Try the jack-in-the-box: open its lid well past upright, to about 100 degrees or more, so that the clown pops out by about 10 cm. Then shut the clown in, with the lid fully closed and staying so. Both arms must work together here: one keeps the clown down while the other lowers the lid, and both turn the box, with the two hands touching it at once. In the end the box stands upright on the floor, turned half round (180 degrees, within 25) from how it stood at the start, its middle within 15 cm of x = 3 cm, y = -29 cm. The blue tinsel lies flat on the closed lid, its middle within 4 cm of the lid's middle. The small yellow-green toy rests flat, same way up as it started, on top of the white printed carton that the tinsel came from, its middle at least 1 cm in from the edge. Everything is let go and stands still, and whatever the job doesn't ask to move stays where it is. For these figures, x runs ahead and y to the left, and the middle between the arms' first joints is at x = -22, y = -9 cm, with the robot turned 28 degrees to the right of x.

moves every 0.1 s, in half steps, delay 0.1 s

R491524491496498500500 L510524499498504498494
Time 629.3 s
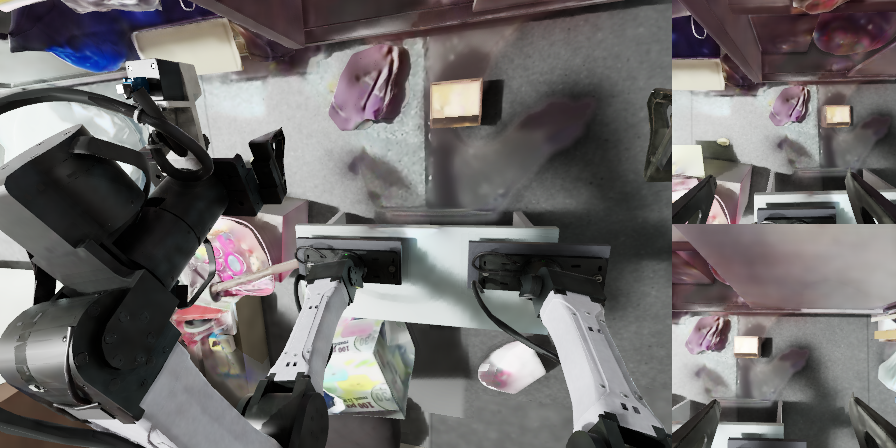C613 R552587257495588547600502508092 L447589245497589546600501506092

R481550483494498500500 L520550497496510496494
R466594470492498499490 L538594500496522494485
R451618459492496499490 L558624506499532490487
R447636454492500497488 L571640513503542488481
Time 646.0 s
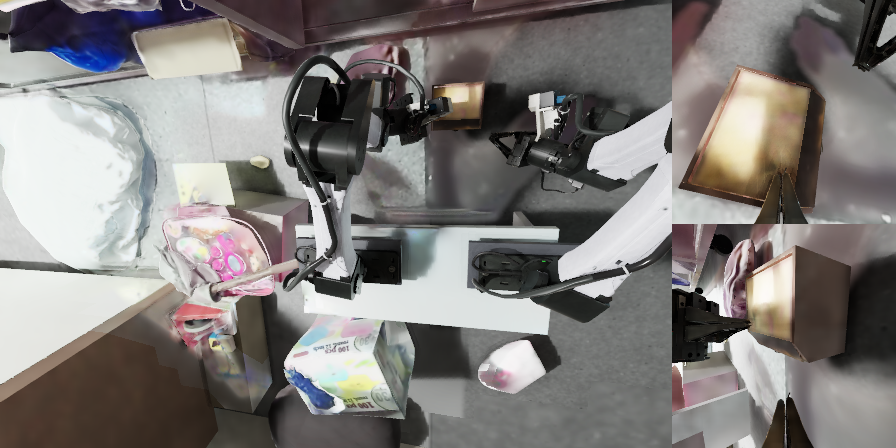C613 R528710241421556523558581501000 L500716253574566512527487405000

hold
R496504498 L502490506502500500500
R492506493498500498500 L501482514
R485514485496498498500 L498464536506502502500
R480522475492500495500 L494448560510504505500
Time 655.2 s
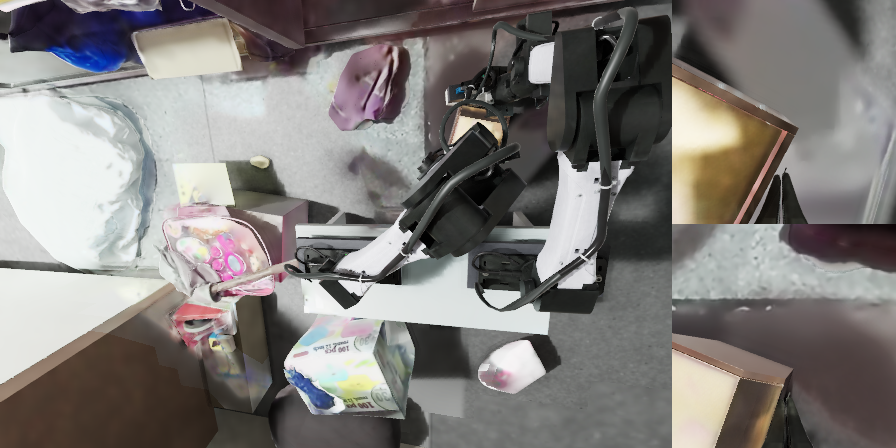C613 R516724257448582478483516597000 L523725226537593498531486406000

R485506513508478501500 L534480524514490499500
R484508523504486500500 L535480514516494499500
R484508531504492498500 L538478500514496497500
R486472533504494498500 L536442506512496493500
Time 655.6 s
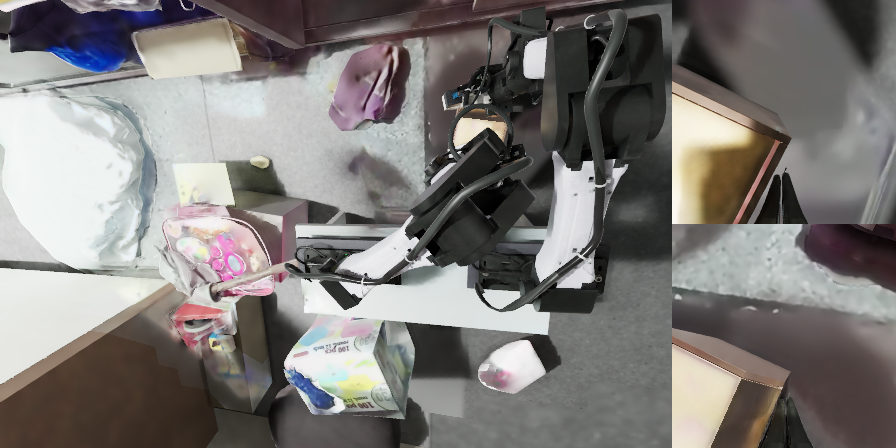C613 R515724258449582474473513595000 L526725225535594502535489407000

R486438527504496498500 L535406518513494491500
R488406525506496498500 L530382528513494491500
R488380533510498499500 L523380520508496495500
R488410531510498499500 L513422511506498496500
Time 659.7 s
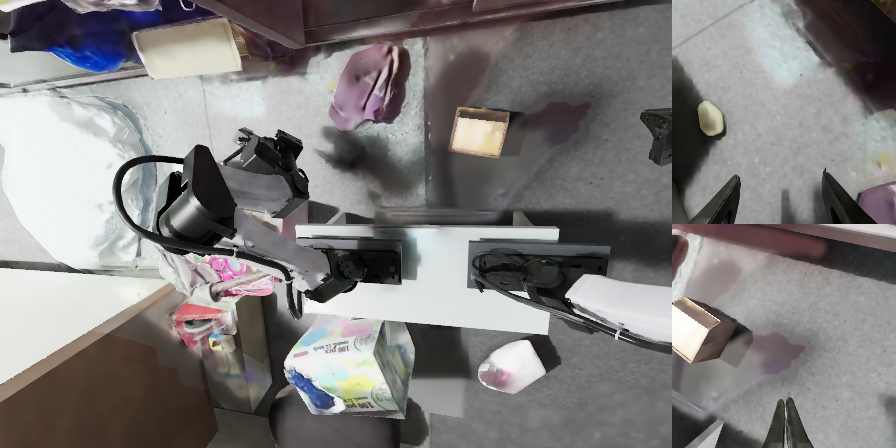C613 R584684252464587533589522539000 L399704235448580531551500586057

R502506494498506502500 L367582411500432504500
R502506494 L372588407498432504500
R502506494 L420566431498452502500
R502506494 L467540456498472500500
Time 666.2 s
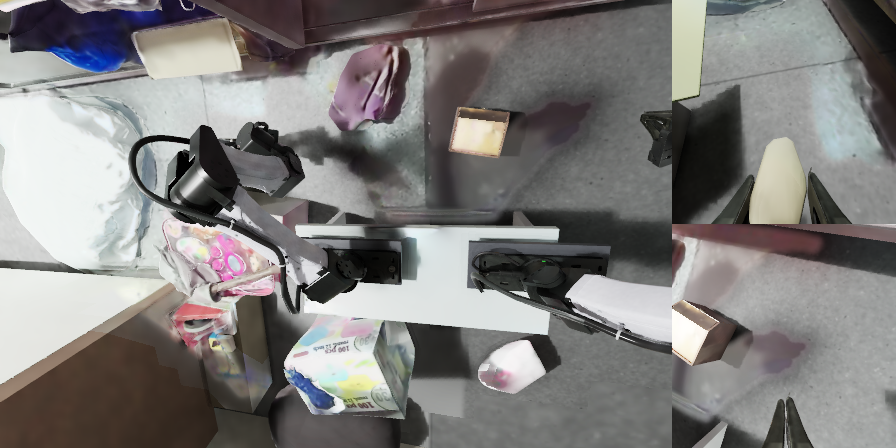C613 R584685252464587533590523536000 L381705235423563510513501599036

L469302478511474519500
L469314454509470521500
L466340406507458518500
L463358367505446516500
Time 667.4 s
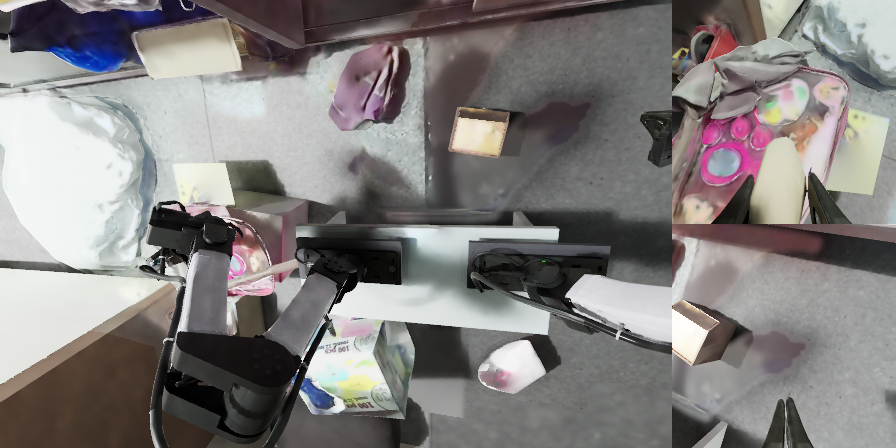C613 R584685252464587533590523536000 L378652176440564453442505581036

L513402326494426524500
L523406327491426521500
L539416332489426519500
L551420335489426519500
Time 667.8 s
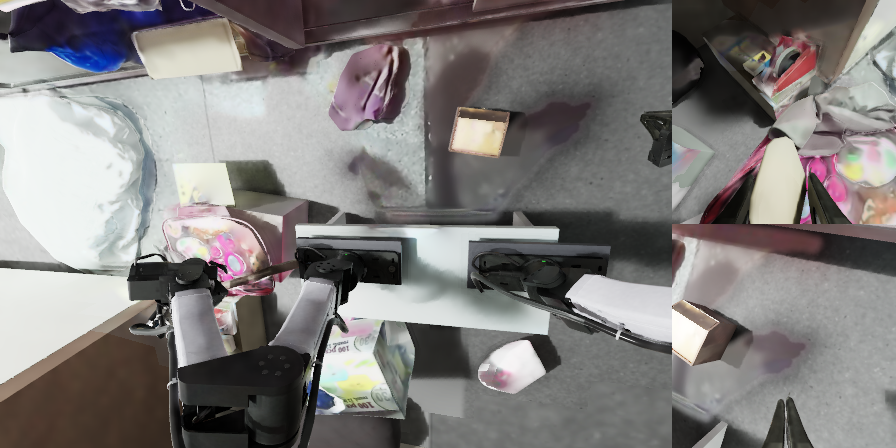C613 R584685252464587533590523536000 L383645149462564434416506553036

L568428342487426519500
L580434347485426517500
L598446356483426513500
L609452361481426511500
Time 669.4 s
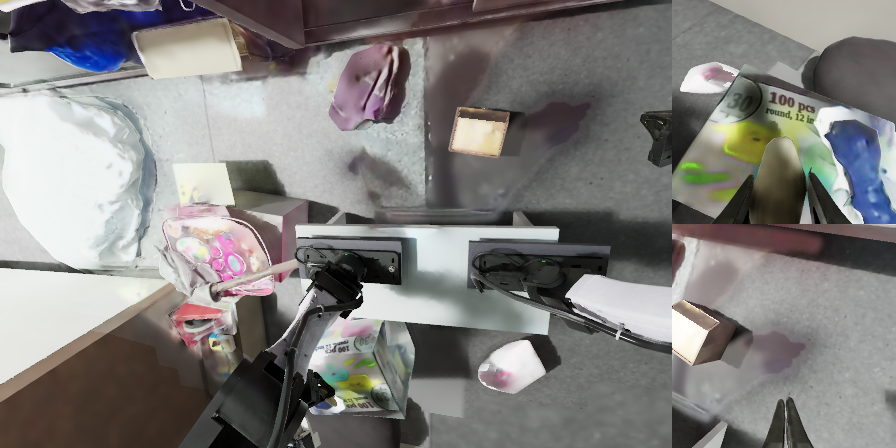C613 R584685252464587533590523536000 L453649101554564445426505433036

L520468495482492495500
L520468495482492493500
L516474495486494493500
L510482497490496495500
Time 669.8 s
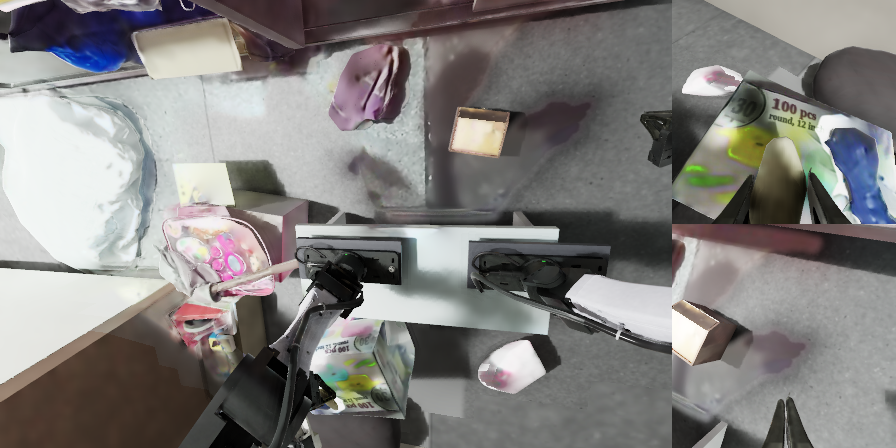C613 R584685252464587533590523536000 L454646101556561444427503431036

L506490496494498498500
L504494498
hold
hold
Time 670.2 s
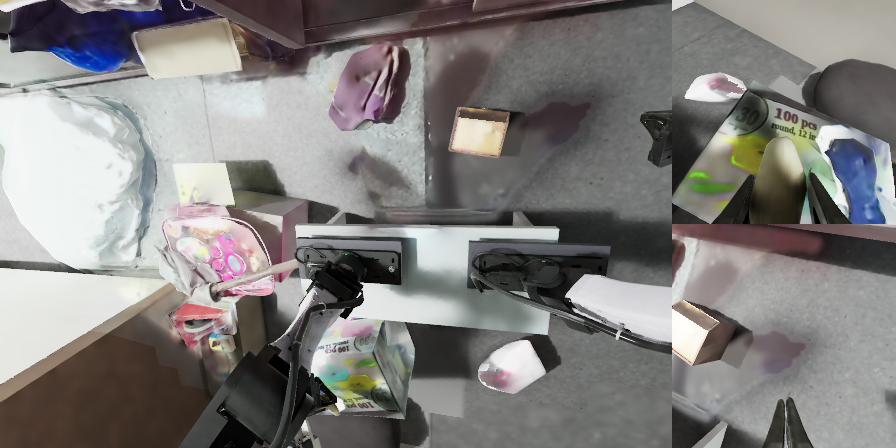C613 R584685252464587533590523536000 L456645101558558442429501430036

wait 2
L500518502502500498500
L502534504504500498500
L503562508508500495500
L505578512512500493500
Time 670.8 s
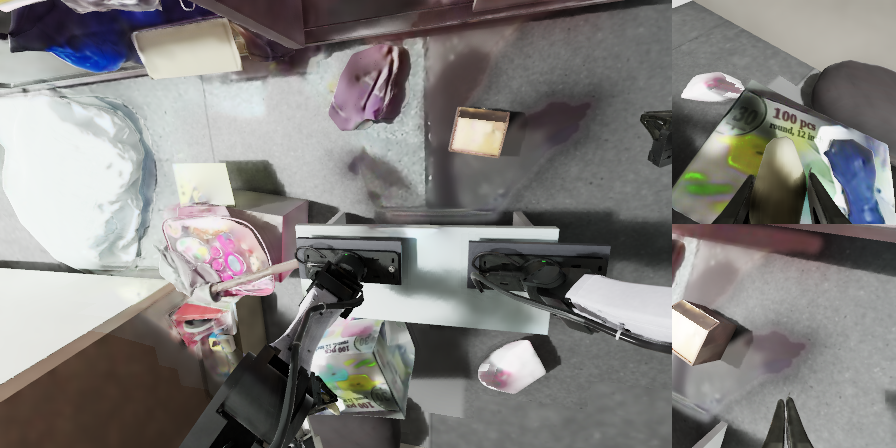C613 R584685252464587533590523536000 L455647100557557441429499430036

L507580514512500493500
L505558510510500495500
L502546506506500496500
L500542502
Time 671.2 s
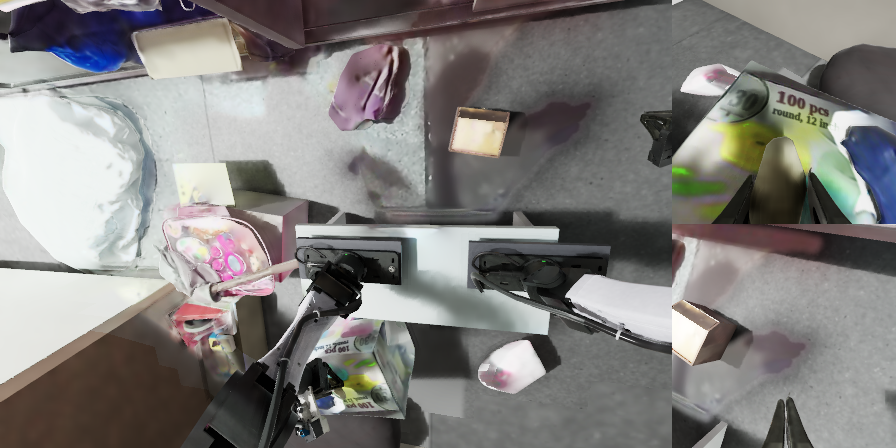C613 R584685252464587533590523536000 L456657101558558443429503430036

L500542502
L500538504
L500534504504500498500
L500526504
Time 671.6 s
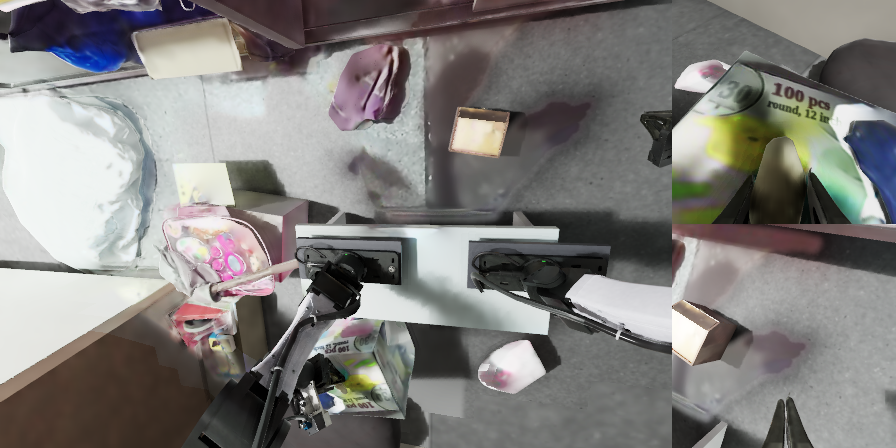C613 R584685252464587533590523536000 L456661101558558443429503430036

L500524504502500498500
L498524500502500500500
L498528500500500500500
L498526500
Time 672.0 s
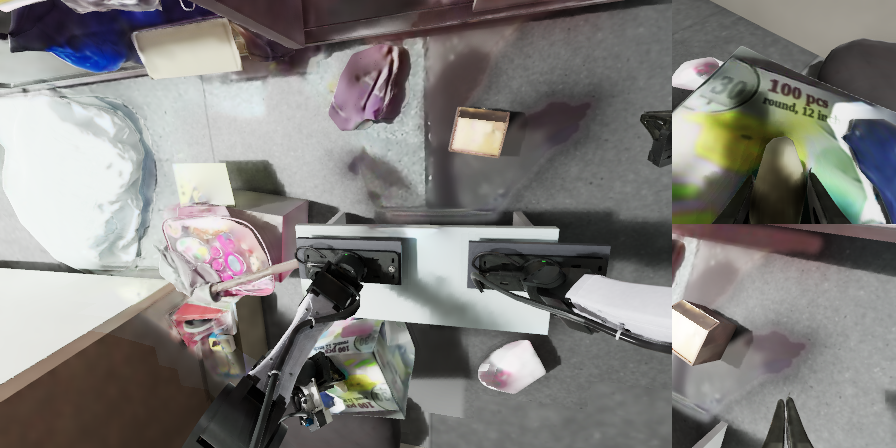C613 R584685252464587533590523536000 L455663100557558442429500430036

L502522504
L502516506
L500514504
L502514506
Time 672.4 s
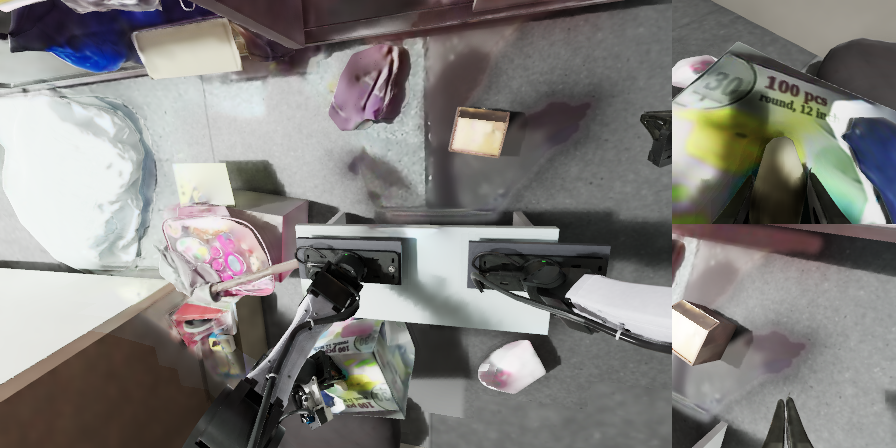C613 R584685252464587533590523536000 L455664099557557441429499430036

L502514506
L500510504
L498506502
L498504502
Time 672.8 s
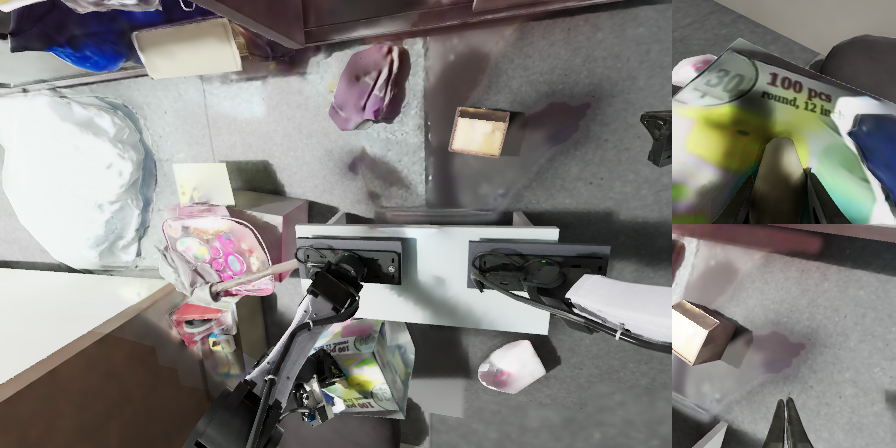C613 R584685252464587533590523536000 L455666100558558442429501430036

hold
hold
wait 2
L500502500502502502490
hold
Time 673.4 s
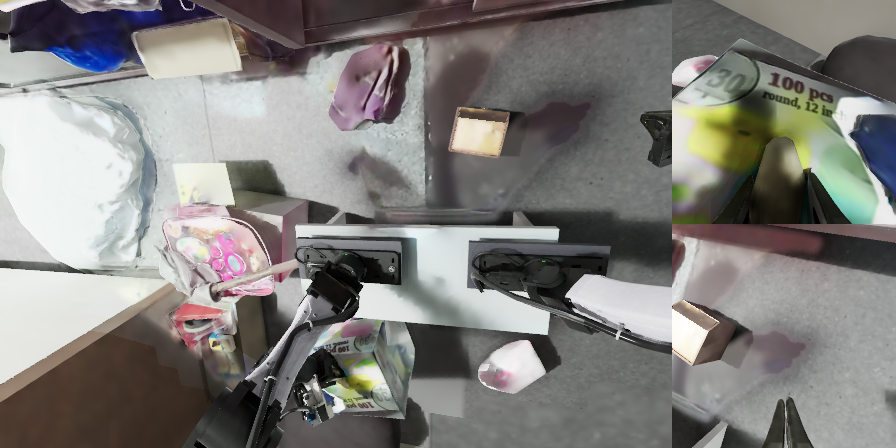C613 R584685252464587533590523536000 L456666100559557443429501429036

hold
hold
hold
L496502500502502502514
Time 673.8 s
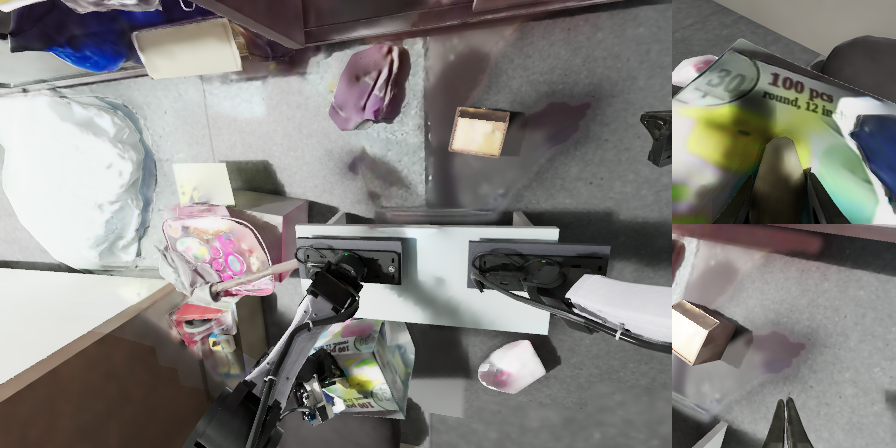C613 R584685252464587533590523536000 L456666100558557442429501429035

L496502500502502502514
L496502502502502502510
L500504504
L500502504
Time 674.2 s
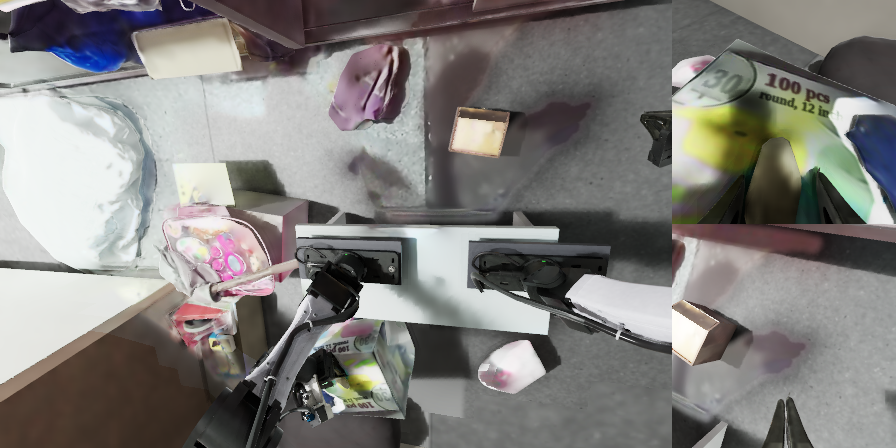C613 R584685252464587533590523536000 L455666100558557442429501430048

hold
L496472496498500504509
L493442490494500506509
L488418475495498512507
L481398453493494516500
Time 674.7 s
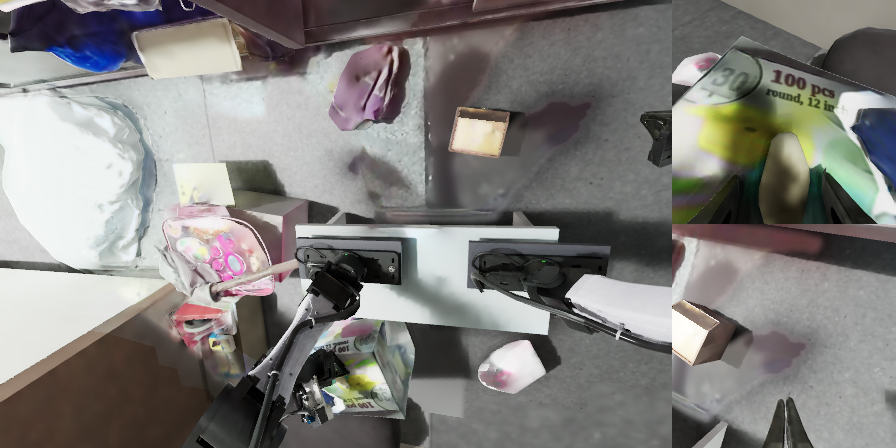C613 R584685252464587533590523536000 L455662102556562445428505431058

L473408428502490526509
L467426418512488535508
L460452413525488546512
L453476415537490552509
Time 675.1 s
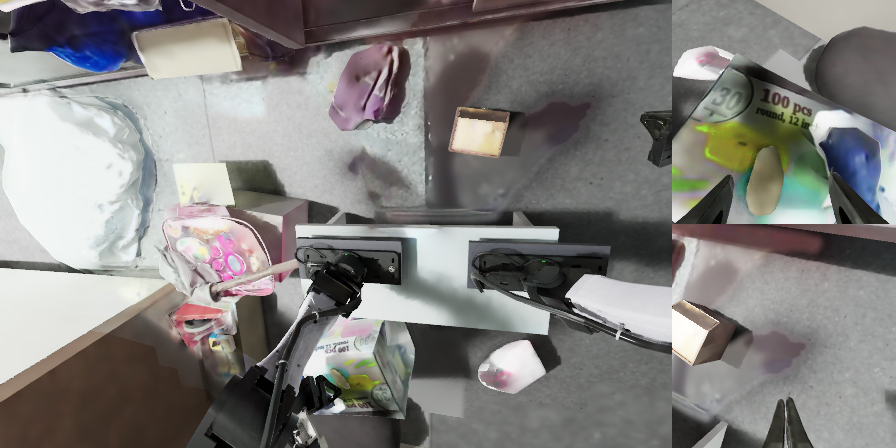C613 R584685252464587533590523536000 L453651095551573454430504428069

L447494418544490559512
L441498420546492561508
L430498437556494568512
L421498455565496574509
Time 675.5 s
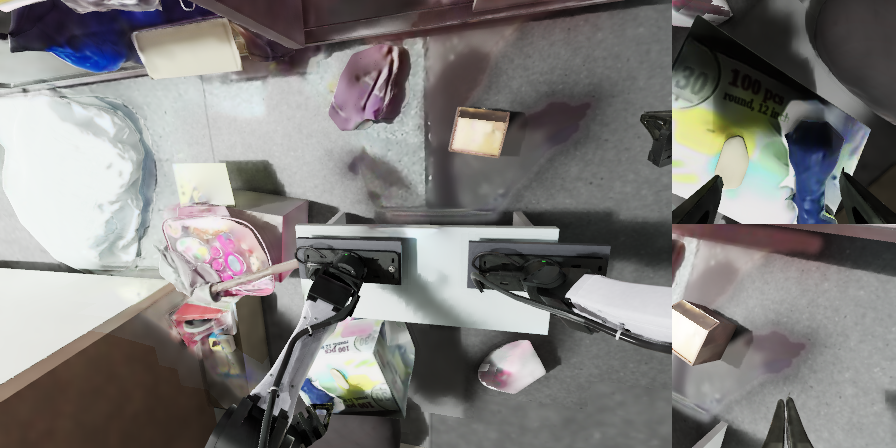C613 R584685252464587533590523536000 L447650085530594485435509424085

L436500466540498557500
L454502469514500537500
L475496480499502516500
L489492479496502506500
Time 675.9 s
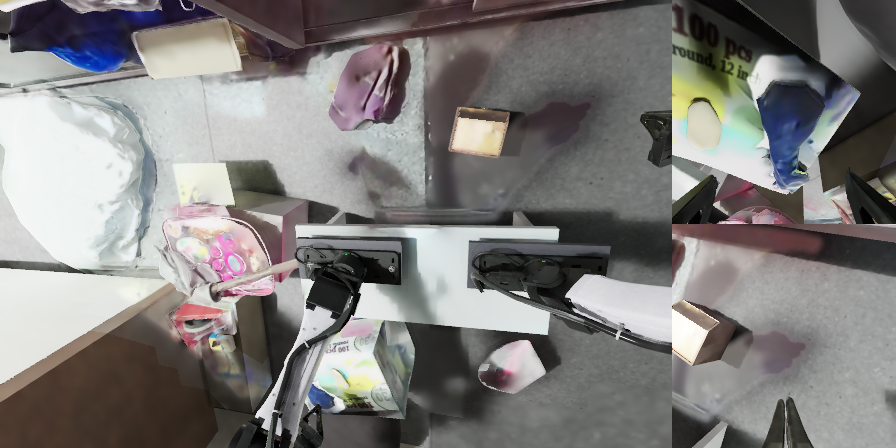C613 R584685252464587533590523536000 L439650083504599510434510425091

L497494480
L501494478494500498500
L503498484
L505502490
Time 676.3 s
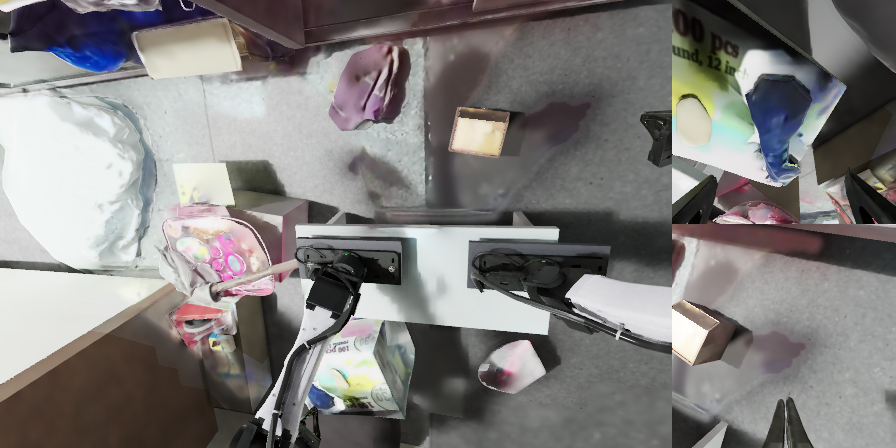C613 R584685252464587533590523536000 L437649081501600509434507425091

L506502494
L506500496
L506498496
L504500498
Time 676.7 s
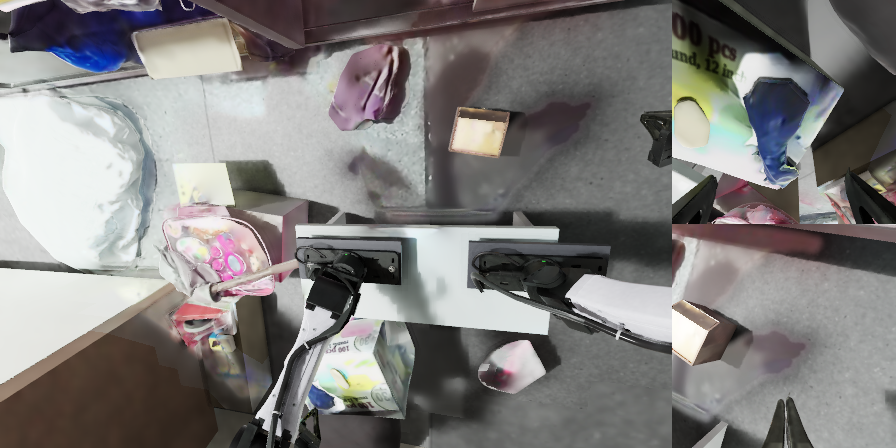C613 R584685252464587533590523536000 L438650081502600509434508425091

L504500498
hold
hold
hold
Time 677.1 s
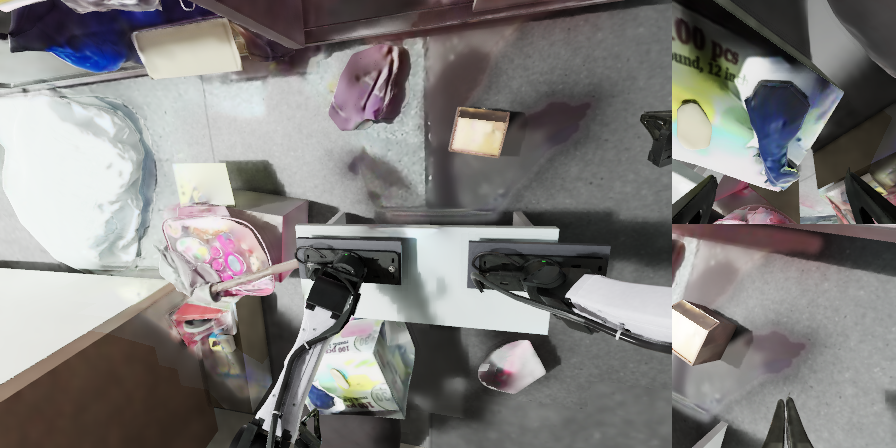C613 R584685252464587533590523536000 L438650080503600508434508425091

L504514506
L505528510502498500500
L511554521506496498500
L514566527508494499500
L514568529508492499500
L512550527508494499500
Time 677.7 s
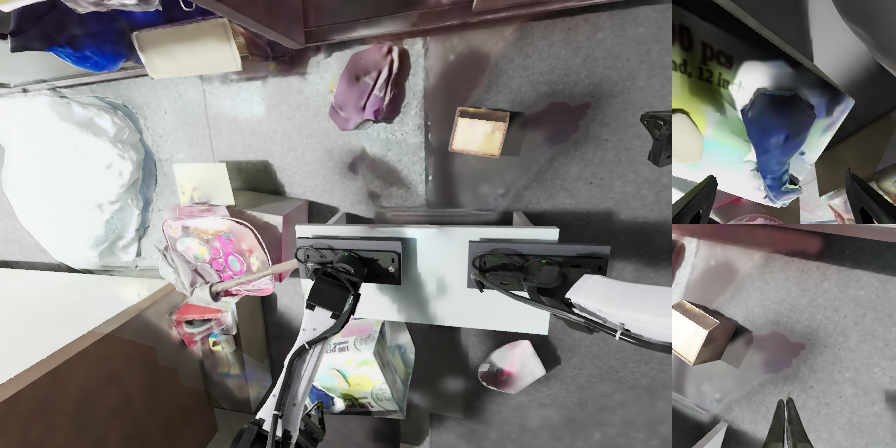C613 R584685252464587533590523536000 L439657082503600508435508425091

L509544521506494498500
L507542512502494498500
L507544512502494498500
L509542517504494498500
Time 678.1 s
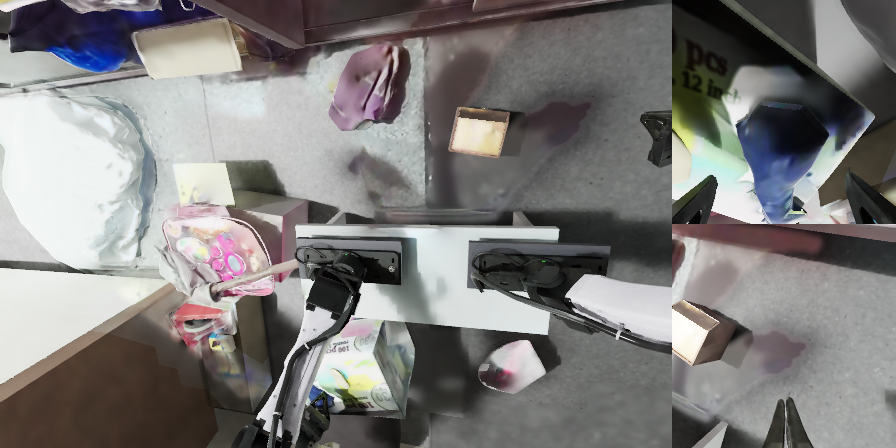C613 R584685252464587533590523536000 L440662082503600508436508424091

L509536515504494500500
L507532512504494500500
L505530508502496500500
L503530508
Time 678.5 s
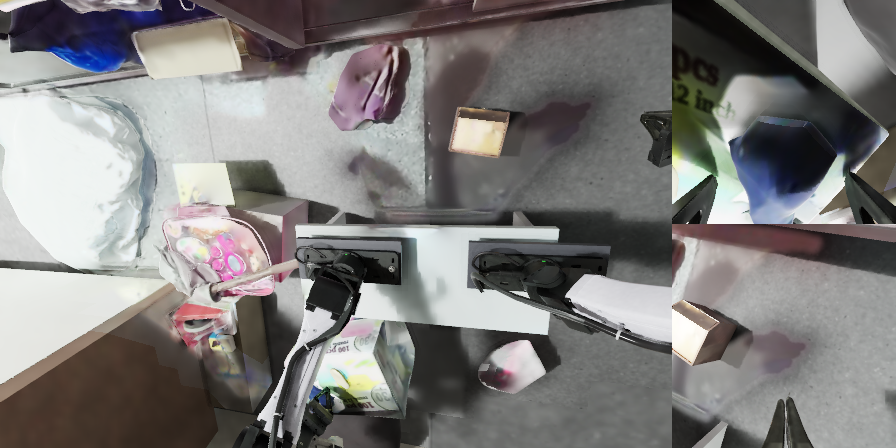C613 R584685252464587533590523536000 L440666082503600507437507423091

L503526512
L503520512502496500500
L503516512
L503516512502496500495
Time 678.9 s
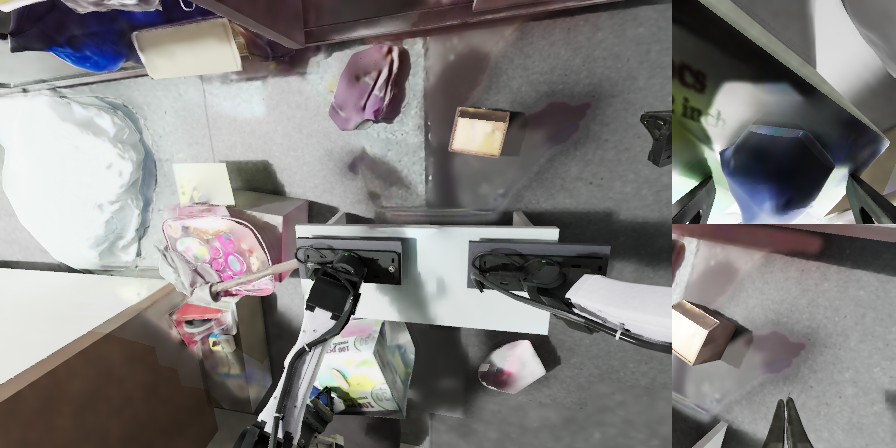C613 R584685252464587533590523536000 L440667081503600506437507423091

L503516512502496500495
L503516512502498500490
L505516514504498500490
L505516514504498500490
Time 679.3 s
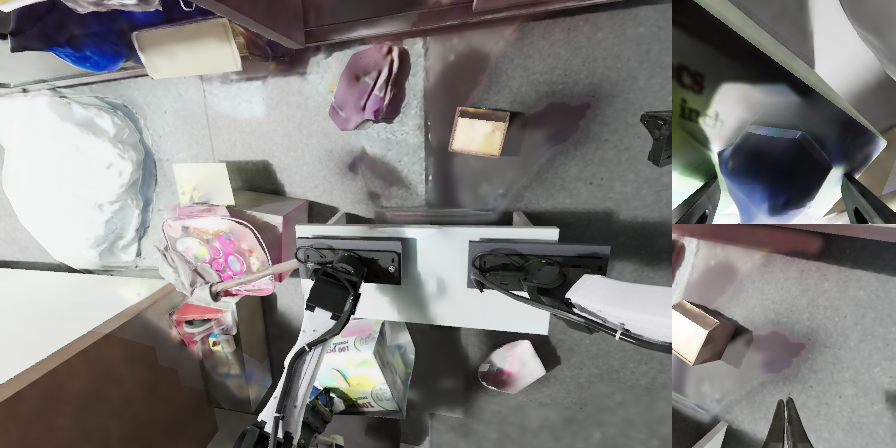C613 R584685252464587533590523536000 L440667081503600506437506422081

L505516514504498500490
L505516514504498500490
L503516516504498500490
L503514516504498500490
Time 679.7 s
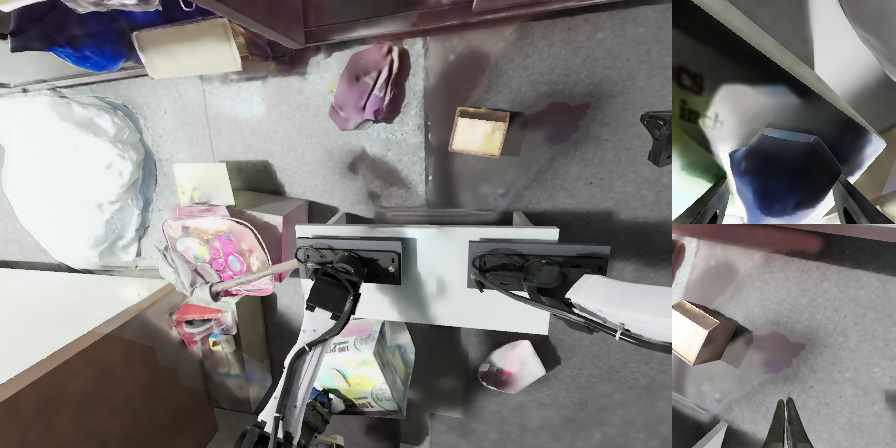C613 R584685252464587533590523536000 L440667081503600505437506422071

L503514516504498500495
L503514516504498500495
L503514516504498500495
L503514516504498500505
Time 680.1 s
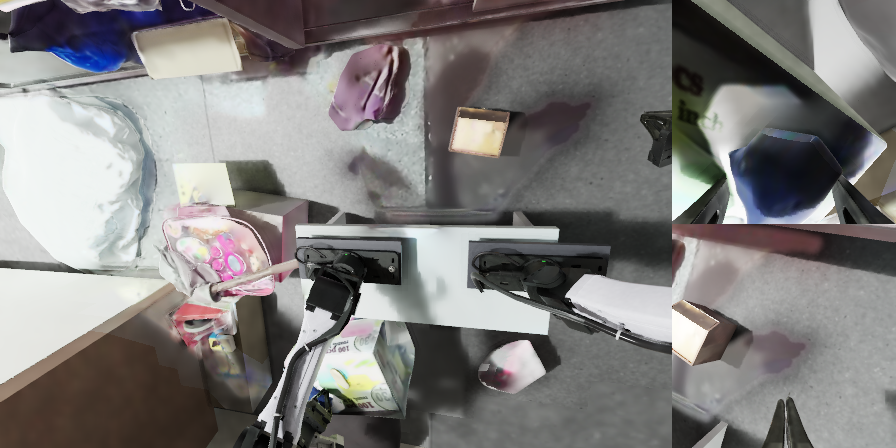C613 R584685252464587533590523536000 L440668081503600505437506422071

L503514516
L503512516
L503512516
L503512516
L503512514
L503512516
L503500512
L501486510
L490448525500500500500
L479410539498504502500
L445398575498524502500
L408400594494542504500
L382424619496564502500
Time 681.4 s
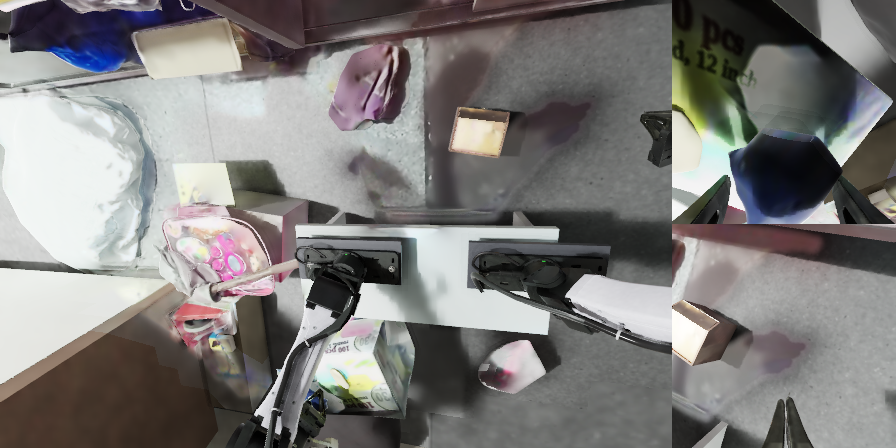C613 R584685252464587533590523536000 L437658088504600507434508426071

L380446626500578502500
L397462636500588502500
L413468643500594502500
L428474650498600504500
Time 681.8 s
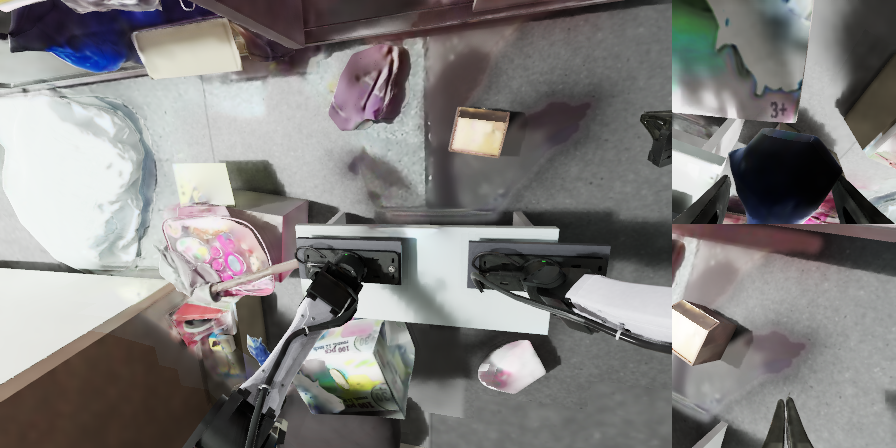C613 R584685252464587533590523536000 L415651113507600506407508464071

L434478650498604506500
L446486655498606506500
L450490655498608506500
L460494656498608506500
